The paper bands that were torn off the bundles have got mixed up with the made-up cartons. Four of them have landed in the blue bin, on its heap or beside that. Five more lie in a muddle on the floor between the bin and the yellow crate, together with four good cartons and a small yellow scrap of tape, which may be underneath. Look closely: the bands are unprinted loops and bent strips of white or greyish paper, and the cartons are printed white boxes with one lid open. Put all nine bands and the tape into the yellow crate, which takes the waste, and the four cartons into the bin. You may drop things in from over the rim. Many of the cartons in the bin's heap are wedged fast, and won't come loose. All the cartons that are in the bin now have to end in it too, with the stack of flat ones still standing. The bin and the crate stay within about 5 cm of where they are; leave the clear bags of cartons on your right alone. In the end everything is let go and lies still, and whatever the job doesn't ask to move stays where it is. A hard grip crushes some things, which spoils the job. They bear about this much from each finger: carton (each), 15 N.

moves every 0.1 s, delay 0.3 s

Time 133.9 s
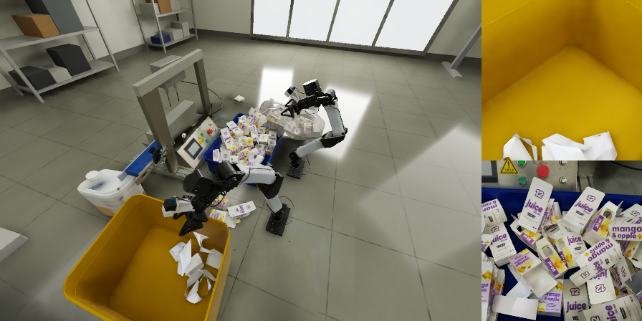C545 R567648507425553539541493591094 L447658330432563462451499587066

L500494501
L500494501
L500498500
hold
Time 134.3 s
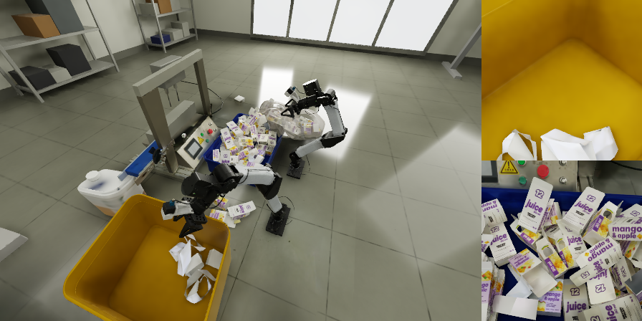C545 R567648507425553539541493591094 L446660330433564463451499587066

hold
hold
L498501503500501500500
L493503512499505499500
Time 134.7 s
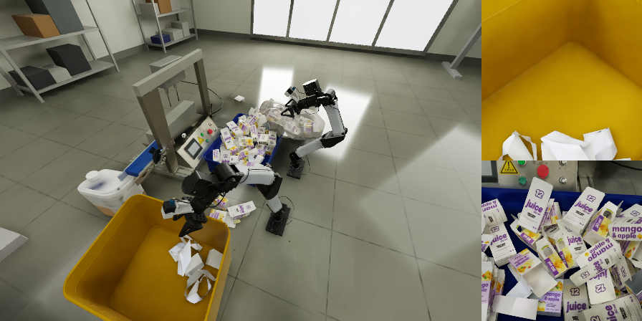C545 R567648507425553539541493591094 L446659330432564463451499587066

L486508526499509497500
L478514542499515494500
L472518560498522492500
L470524573497527490500
L471533586496532487500
L475540599496536484500
L482544612495540483500
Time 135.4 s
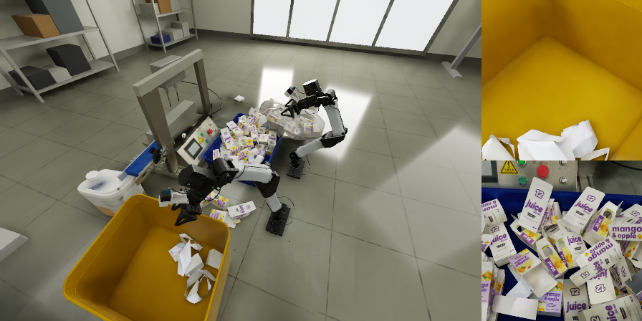C545 R567648507425553539541493591094 L440661344430566472464502593066

L492546622494544483500
L505546628493547483500
L518546632491549483500
L532547633490551484500
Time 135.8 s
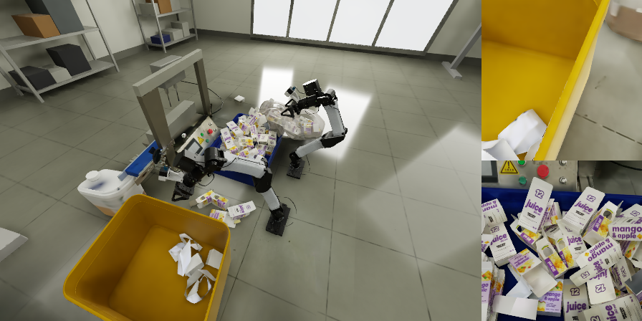C545 R567648507425553539541493591094 L432670377432574495502509600066

L548549631489552484500
L564548625489553484500
L576545615488553485500
L587544605488553486500
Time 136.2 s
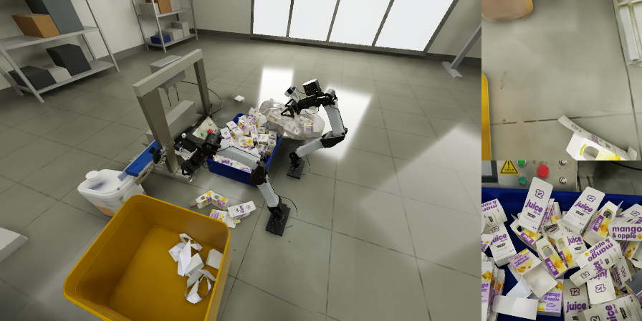C545 R567648507425553539541493591094 L438682422447583519552514584066

L596543592488552487500
L603542578488551488500
L605538564488549489500
L604535551488547489500
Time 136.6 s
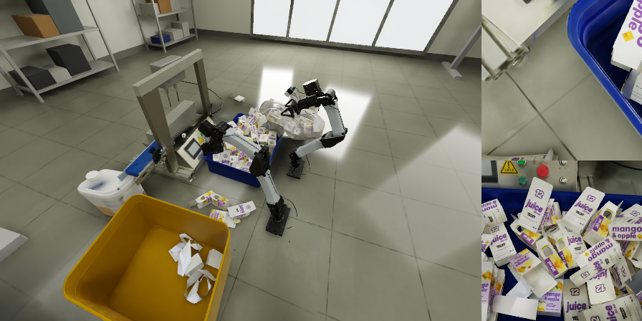C545 R567648507425553539541493591094 L463693462472591532590513541066

L600532538488544490500
L594530525488540490500
L586527514489536491500
L575524506490531492500
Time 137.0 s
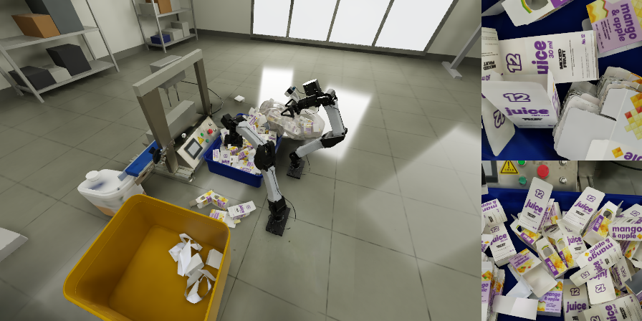C545 R567648507425553539541493591094 L496702485495595530599509490066

L563521500491526493500
L548517496492520493500
L533514493493514494500
L520512491493508494500
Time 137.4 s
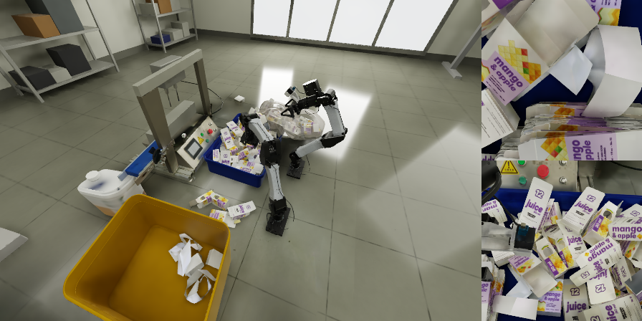C545 R567648507425553539541493591094 L523708493508597522589503454066

L512510490494505495500
L510509490494503495500
L510508491495503495500
L509508491495503495500
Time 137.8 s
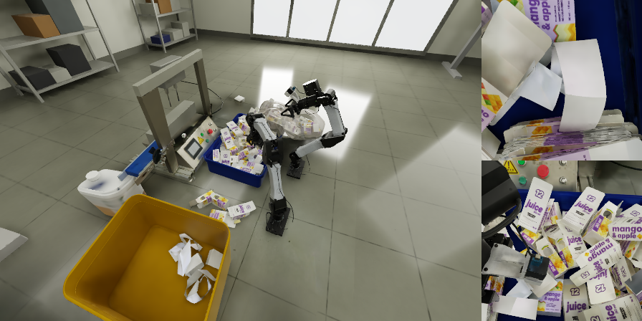C545 R567648507425553539541493591094 L531710494511598519582501443066

L509508491495503495500
L508507492496502496500
L506505495497502497500
L503503497
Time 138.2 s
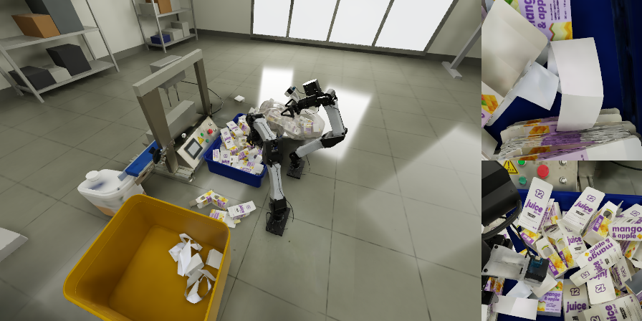C545 R567648507425553539541493591094 L531710493512598517582500443066

hold
hold
hold
hold
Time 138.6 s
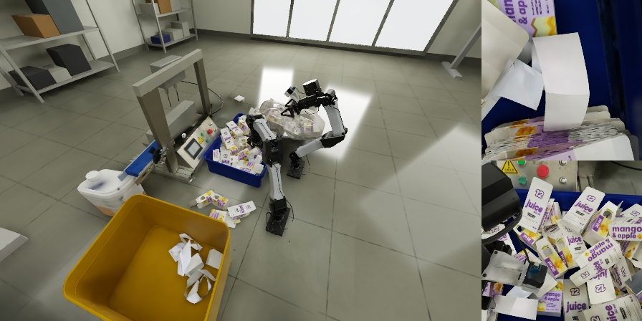C545 R567648507425553539541493591094 L533712491516598513581495441066

L503513503500497500500
L506528506499495500500
L504527508500494500500
L504524515504493501500
L502522519506492502500
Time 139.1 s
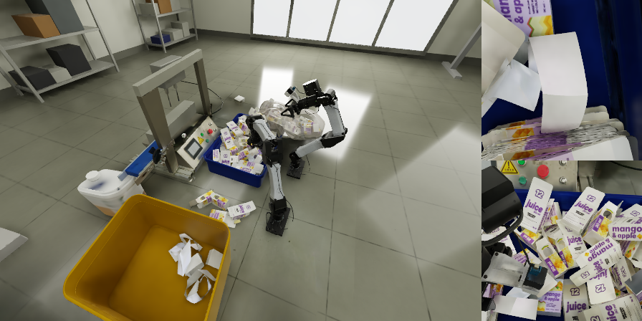C545 R567648507425553539541493591094 L533713491516598513581494441066

L502522517505492502500
L501517516506493502500
L500514516506495502500
L499513514505496502500
